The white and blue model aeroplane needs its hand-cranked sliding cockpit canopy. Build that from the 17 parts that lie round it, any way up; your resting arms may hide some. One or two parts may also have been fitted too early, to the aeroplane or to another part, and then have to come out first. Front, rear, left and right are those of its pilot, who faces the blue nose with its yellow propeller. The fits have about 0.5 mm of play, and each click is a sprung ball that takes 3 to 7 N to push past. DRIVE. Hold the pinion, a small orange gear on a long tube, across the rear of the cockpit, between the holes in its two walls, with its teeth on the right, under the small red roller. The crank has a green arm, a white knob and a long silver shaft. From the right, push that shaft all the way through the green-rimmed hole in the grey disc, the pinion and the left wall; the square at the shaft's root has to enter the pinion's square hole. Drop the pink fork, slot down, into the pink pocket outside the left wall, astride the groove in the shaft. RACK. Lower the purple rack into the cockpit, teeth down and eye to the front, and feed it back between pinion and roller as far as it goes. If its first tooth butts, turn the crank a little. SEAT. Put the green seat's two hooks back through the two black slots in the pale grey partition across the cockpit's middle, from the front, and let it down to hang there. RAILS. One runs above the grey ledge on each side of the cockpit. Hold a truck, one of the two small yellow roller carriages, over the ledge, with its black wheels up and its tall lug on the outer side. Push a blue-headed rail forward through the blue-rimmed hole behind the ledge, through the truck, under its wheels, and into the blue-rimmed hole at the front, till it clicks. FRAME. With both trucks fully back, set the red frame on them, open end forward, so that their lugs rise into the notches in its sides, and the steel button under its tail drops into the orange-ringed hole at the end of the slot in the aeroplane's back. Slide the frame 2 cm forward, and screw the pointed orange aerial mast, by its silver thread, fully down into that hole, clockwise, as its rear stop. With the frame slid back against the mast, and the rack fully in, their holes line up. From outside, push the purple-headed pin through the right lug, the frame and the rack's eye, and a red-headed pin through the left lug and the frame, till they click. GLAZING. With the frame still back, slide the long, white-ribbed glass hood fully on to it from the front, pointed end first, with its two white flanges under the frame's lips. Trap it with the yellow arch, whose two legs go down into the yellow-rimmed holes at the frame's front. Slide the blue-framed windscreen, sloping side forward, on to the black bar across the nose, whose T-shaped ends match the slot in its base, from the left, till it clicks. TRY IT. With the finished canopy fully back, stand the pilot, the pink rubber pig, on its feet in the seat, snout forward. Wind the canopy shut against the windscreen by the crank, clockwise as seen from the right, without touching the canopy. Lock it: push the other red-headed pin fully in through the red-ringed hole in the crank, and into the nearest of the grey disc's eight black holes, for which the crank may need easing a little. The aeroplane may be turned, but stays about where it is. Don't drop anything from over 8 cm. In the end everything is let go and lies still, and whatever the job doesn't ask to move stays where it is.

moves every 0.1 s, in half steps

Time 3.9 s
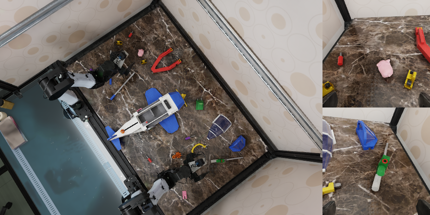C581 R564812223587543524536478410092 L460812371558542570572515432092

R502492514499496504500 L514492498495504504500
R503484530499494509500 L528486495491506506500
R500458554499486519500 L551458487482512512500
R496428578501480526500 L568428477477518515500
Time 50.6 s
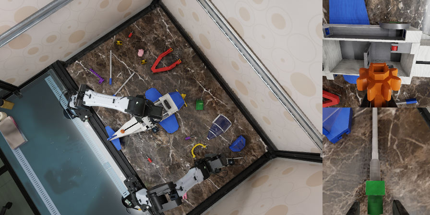C581 R585826225551586505511499401038 L488792287506600504415507448015

R509514501
R512512501
R507508500
R504506501
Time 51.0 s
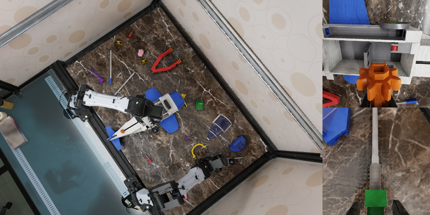C581 R586828225552586505511499401038 L488792287506600504415507448015

hold
hold
hold
R498502499500496503462
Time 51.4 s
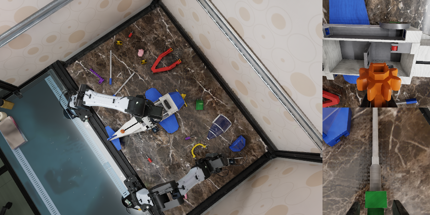C581 R586828225552585505511499401029 L488792287506600504415507448015

R498504499500498503462
R498502499500498503481
R497502500500498503481
R496502499500498503481
R496502499
R497502500
R497502500
R496502499
R496502499
R496502499
R496502499
R496502499
R496502499
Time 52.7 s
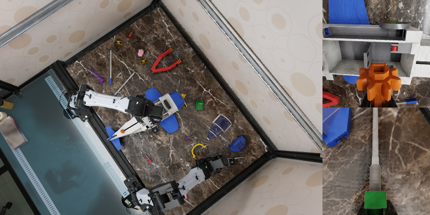C581 R587828225552585506512499401019 L488792287506600504415507448015

R496502499
R496502499
R496502499
R496502499
R496502499
R496502499
R496502499
R496502499
R496502499
R496502499
R496502499
R496502499
R496502499
R497502500
R496502499
R497502500
R496492499 L500510500500500503490
R496482499 L500522500503500507490
R496456499 L500544500503500512490
R496432499501500498490 L500564500504500518490
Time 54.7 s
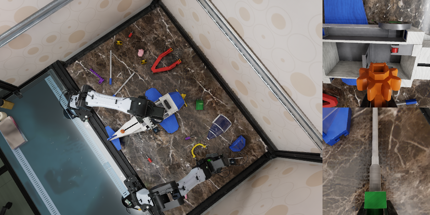C581 R586827225549587505512499401019 L488796287502600505415504448015

R496384499504500491490 L497570500503500517490
R504342501508500481490 L497570500503500512490
R515304506511502471490 L496554499503500507490
R521288508514502466490 L498540499
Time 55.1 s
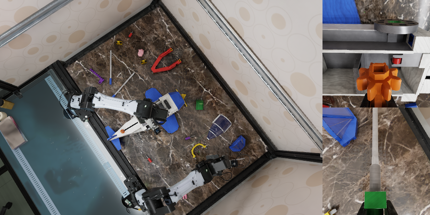C581 R584809224551586507513500401019 L488805287496600506415499448015

R516296504513502468490 L500528500
R508308499511502471490 L500524500
R504316498510502473490 L497518500
R502314497510502473490 L494514501
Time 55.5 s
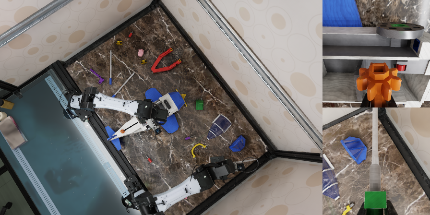C581 R586783224560580511513504401019 L489807287497600506415500448015

R502308497511502471490 L493512500
R501304496509504470490 L492510501
R497302498509498470490 L492510501
R493308500507494470490 L492510501
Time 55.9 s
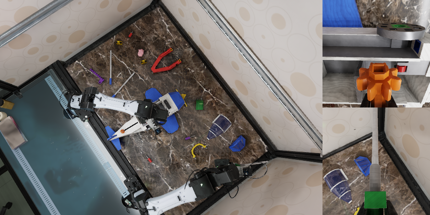C581 R586754224569571515514507401019 L489807287497600506415500448015

R492390519494468478490 L492510501
R492478536477444488490 L492508501
R484570550465424497490 L492508501
R479598554466412493490 L492508501
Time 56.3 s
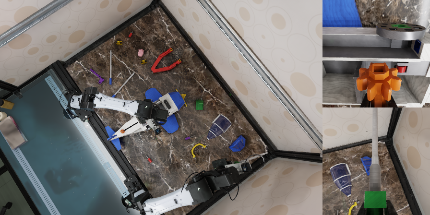C581 R582754228563573524538497408019 L489807287497600506415500448015

R469592554472406480490 L492506501
R467560550483402466490 L493506500
R462538546493402451490 L494504501
R459534547500400446490 L494504501
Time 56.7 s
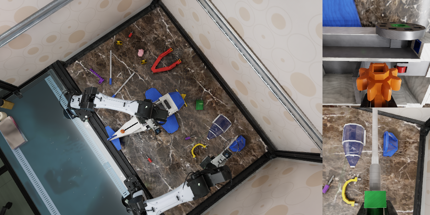C581 R572778232545580539576489436019 L489808287496600506415500448015

R447544543504400444490 L494504501
R441548541505400442490 L494504501
R430548536510404438490 L494504501
R422546533514406436490 L494504501
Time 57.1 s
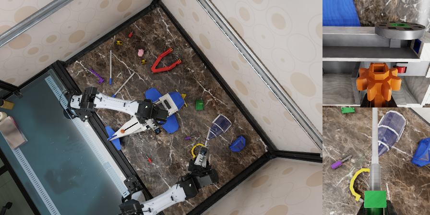C581 R556796233531577556595479476019 L488808287496600506415499448015

R417540527519410435490
R414538524523412433490
R407536520526416433490
R401536515529420432490
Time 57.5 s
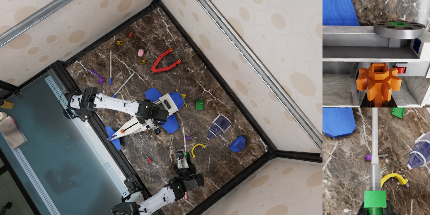C581 R538811233518569570592463513019 L488809287495600506415499448015

R396530511532424432490
R391528508533428433490
R403520514533438437490
R416516521531448443490
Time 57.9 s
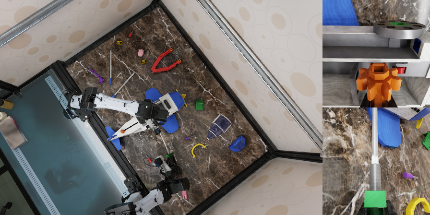C581 R519822232507559580575444535019 L488809287495600506415499448015

R453500528527464455490
R479488532522476466490
R501478533519486474490
R503480527516492482490
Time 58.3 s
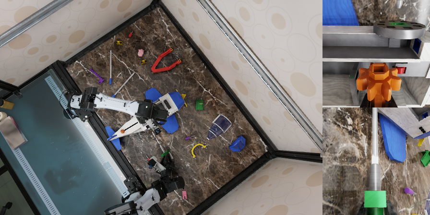C581 R515824234506554584562432539019 L488809287495600506415499448015

R497486518513494489490
R498488513510496493490
R497488510510496497490
R496490509508496499490
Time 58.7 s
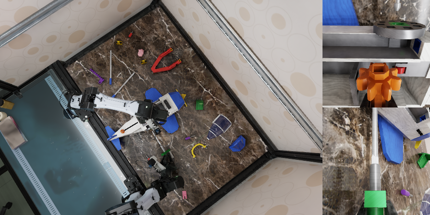C581 R515824235507552585560430538019 L488809287495600506415499448015

R494490508508496499490
R496488509508496499490
R496488509508496499490
R496488509508496499490
R496488509508496499490
R496488509510496497490
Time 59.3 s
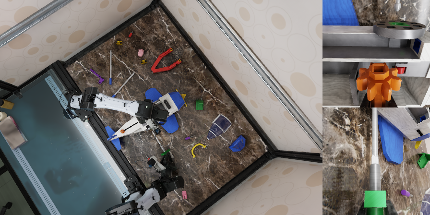C581 R515823235507552585560430538019 L488809287495600506415499448015

R496488509507498497490
R495492507506498499490
R495496504
R496496502
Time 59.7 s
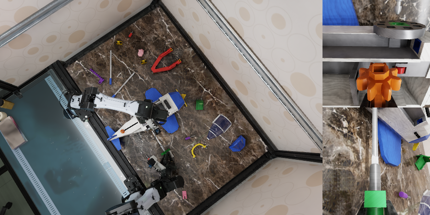C581 R515823236506551586560429538019 L488809287495600506415499448015

R496496502
R496496502
R496496502
R496496502
R496496502
R496496502
R497496500
R497496500
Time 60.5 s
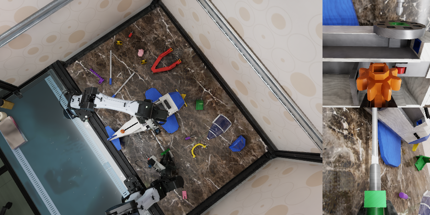C581 R514823236506550586560429537019 L488809287495600506415499448015

hold
hold
hold
hold
hold
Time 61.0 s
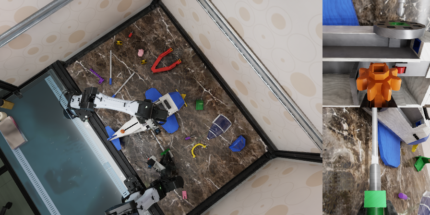C581 R514822236506549587559429537019 L488809287495600506415499448015

hold
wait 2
L502504501
L502510504
L502514504
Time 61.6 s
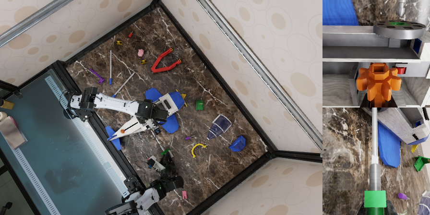C581 R514822236506549587559428537019 L488809287495600506415499448015

L504518505
L505518506500502500490
L507518507
L507522507
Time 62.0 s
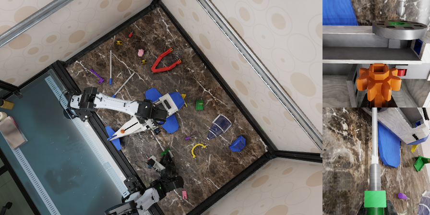C581 R514822236506549587559428537019 L487810287495600506415499448015

L500500500
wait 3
L501502498
L502502497
L503502495
L505502493
L506504495
